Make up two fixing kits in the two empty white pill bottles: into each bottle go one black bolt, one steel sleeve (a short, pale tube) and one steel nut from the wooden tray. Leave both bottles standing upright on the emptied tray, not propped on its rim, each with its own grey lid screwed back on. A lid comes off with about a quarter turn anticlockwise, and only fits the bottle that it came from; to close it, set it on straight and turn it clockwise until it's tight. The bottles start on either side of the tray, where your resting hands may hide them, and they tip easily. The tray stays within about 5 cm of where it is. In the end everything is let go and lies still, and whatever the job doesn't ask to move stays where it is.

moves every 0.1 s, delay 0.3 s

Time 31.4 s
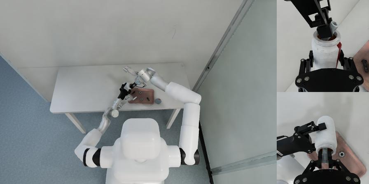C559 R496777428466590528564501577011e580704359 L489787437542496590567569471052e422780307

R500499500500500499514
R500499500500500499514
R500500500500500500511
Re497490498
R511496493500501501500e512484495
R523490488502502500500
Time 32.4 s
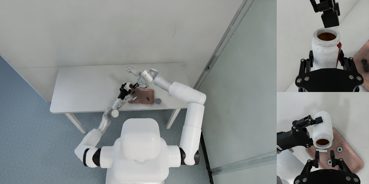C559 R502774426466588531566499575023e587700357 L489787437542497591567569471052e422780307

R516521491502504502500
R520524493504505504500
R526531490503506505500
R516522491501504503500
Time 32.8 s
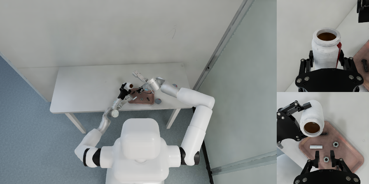C559 R510782424463584540571498570023e599704353 L489787437542497591567569471052e422780307

R516521491502504502500
R520523493505505504500
R524530490503506504500
R516523491502504503500
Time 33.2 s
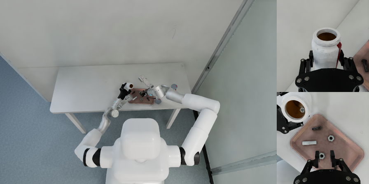C559 R518790422462579547577499564023e608710349 L489787437542497591567569471052e422780307

R512518493501502502500
R511517495501502502500
R509516495501502501500e508514493
R507514494500502501500e506513494
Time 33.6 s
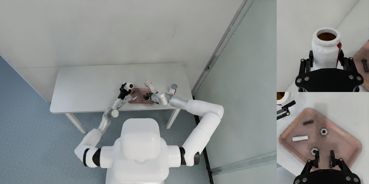C559 R525798421461574555581499559023e614715345 L489787437542497591567569471052e422780307

R505510496500502502500
R505508498
R504508497501501501500
R504509497
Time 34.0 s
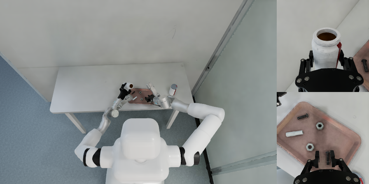C559 R529804420461572557583500556023e617719343 L489787437542497591567569471052e422780307

R505509496500501500500
R505508497
R503505497
R501503498
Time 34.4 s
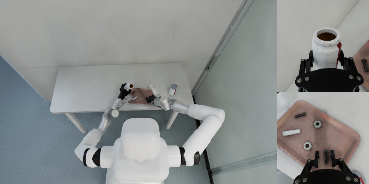C559 R530806419461571559583500556023e618721342 L489787437542497591567569471052e422780307

R500502498
R500502498
R500502498
R500502498
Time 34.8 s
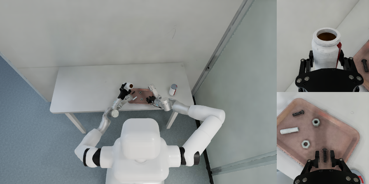C559 R531807419461571559583500555023e618721341 L489787437542496591567569471052e422780307

R500502498
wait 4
R500505500
R500509500
R501512500500501500500
R500511500
R500507500
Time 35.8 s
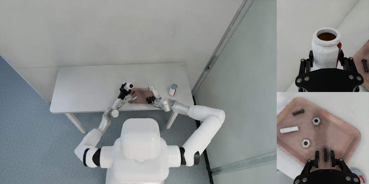C559 R531808419461571559583500555023e618722341 L489787437542496591567569471052e422780307

R500502500
R500500501500500500476
R500501501500500500476
R500501501500500500487
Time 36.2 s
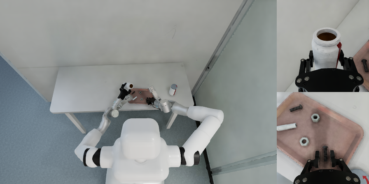C559 R531812418462571559584500554023e617724342 L489787437542496591567569471052e422780307

R500501500500500500493
R500501500500500500493
R500501500500500500493
R499488500
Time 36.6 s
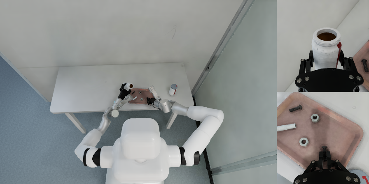C559 R531812418462571560584500554007e617723342 L489787437542496591567569471052e422780307

R499475500
R488458504498497498493
R478451507496493497493
R467449510496490496493e484480514
R465454511495490494493e475482519
R462455511494490494493
